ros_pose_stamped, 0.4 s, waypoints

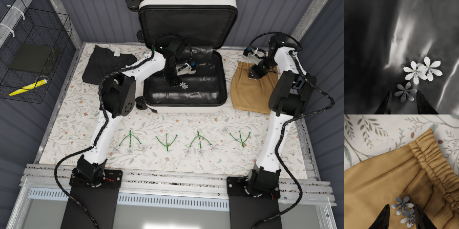R 535 -358 52, 29 19 -94, 70 -71 8, 34. L 465 16 51, 21 -23 -95, -92 -37 -12, 34. Camera -144 1 862, 47 2 -88, 6 -100 0
right_pose: {position: {x: 0.5346, y: -0.3581, z: 0.0521}, orientation: {x: -0.907, y: -0.382, z: -0.173, w: 0.030}}
right_gripper: {position: 0.0341}
left_pose: {position: {x: 0.4648, y: 0.0159, z: 0.0512}, orientation: {x: 0.813, y: -0.560, z: 0.155, w: 0.035}}
left_gripper: {position: 0.0342}

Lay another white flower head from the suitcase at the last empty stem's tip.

right_pose: {position: {x: 0.5354, y: -0.3592, z: 0.0376}, orientation: {x: -0.907, y: -0.382, z: -0.173, w: 0.030}}
left_pose: {position: {x: 0.4657, y: 0.0155, z: 0.0420}, orientation: {x: 0.814, y: -0.559, z: 0.152, w: 0.037}}
